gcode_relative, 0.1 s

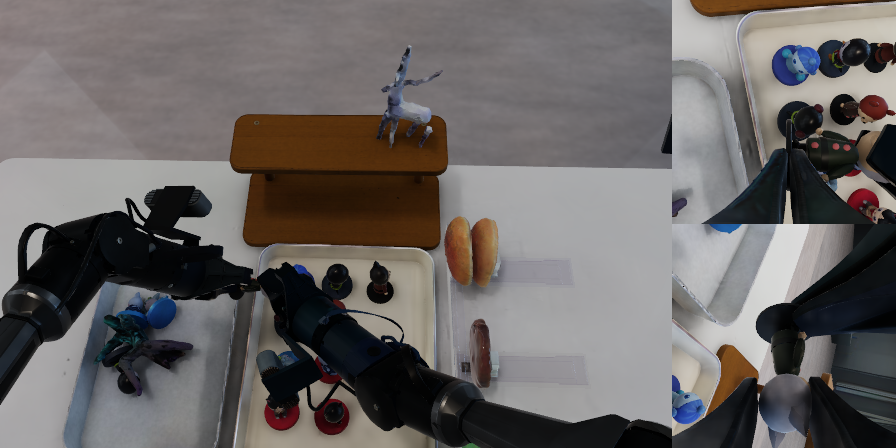R 356 113 146, 65 66 -37, 24 29 93, 25. L 361 172 149, 29 -38 -88, -19 -92 33, 2. Camera 5 -12 866, 52 7 -85, 6 -100 -4

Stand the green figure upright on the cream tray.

T1 G91 G1 X-0.3 Y-0.2 Z-0.7 A-0.2 B0.0 C0.1 S0.0
T2 G91 G1 X0.0 Y0.0 Z0.0 A0.0 B0.0 C0.0 S15.1
